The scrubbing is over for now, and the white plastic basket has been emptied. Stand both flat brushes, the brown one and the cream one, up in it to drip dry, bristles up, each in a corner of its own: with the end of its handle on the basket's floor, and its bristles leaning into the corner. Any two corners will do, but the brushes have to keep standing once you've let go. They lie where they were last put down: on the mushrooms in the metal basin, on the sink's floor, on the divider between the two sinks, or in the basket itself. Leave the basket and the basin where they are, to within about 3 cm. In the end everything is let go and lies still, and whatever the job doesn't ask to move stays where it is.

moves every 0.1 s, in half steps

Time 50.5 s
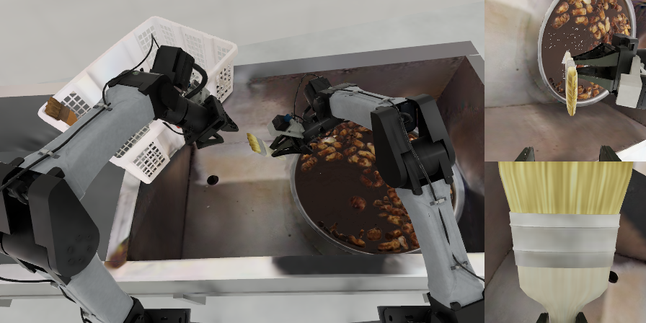C559 R496675356415547476471497596019 L474639349553583518580444524045

hold
hold
L514516506500500500493
L527532511500500503493
L542554512
L546574511494500506500
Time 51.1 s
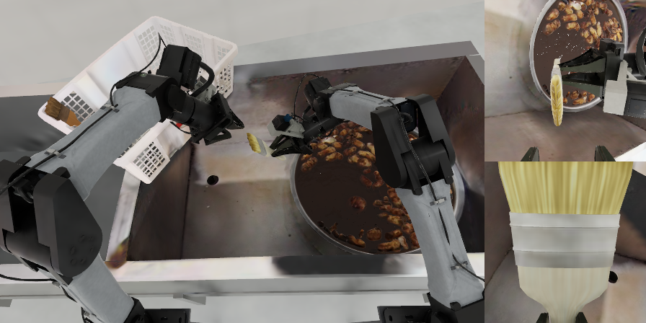C559 R496675357415547476471496596019 L480640352555581522579442520039

L539588510488498508500
L523574503488498508500
L518562505491498508500
L515552507494498506500
L517554506494498506500
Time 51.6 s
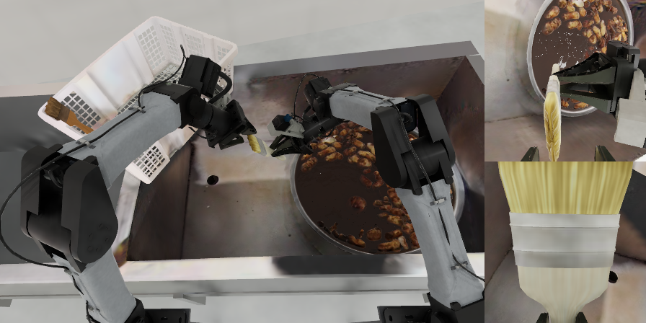C559 R496675357415547476471496596019 L485648354554582520579443520039

L511552503493498507500
L508550500490498507500
L508548500493498507500
L510546502494498506500
L508542500494498506500
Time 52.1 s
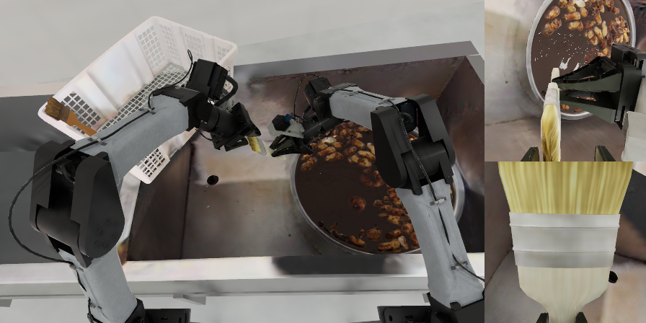C559 R496675357415547476471496596019 L487652354554582520580443521039

L507546499491498505500
L507548502491498505500
L506544500493498507500
L503538497493500507500
L501532499494500506500
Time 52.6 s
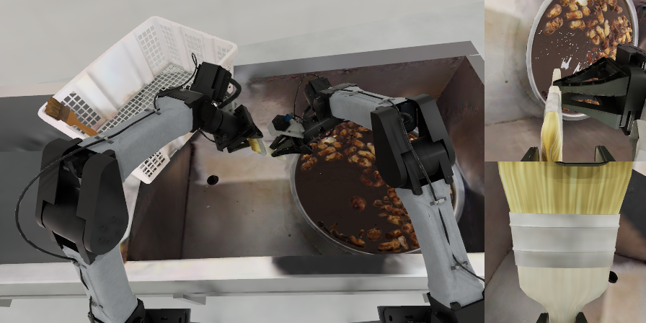C559 R496675357415547476471496596019 L488654355553582519580444522039

L501530499494498506500
L501530499494498506500
L501530499494500506500
L500526500
L499514501
hold
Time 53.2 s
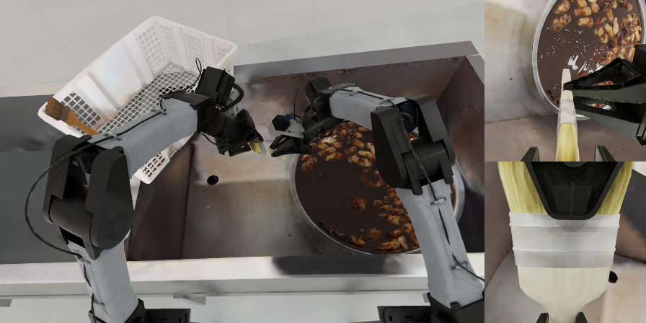C559 R496675357415547476471496596019 L488658354551584517581446524039

L501496501
L501496501
L501496501
L501496501
L501496501
L501496501
L501496501
L501496501
L501496501
L501496501501500499461
L501496501501500499461
L501496501501500499487
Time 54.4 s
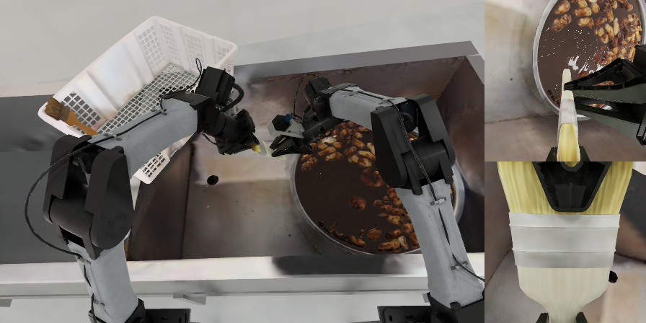C559 R496675357415547476471496596019 L488658354551584517581446524012

L501496501501500499489
L501496501501500499489
L501496501501500499489
L501496501
L501496501
L501496501
L501496501
L501496501
L501496501
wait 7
R500500500499500499528
R500500500499500499528
R501500501500500500520
L497500494
